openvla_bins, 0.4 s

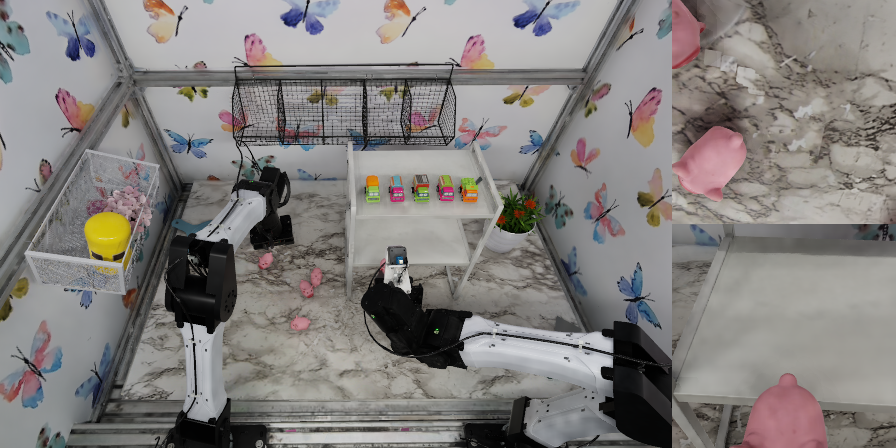R 110 107 773, -5 -47 88, 100 -5 4, 24. L -155 53 965, 4 47 88, 99 -17 4, 49. Camera 872, 1 -63 -77

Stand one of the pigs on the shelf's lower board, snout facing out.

128 128 128 128 128 128 55 111 115 141 141 89 98 143
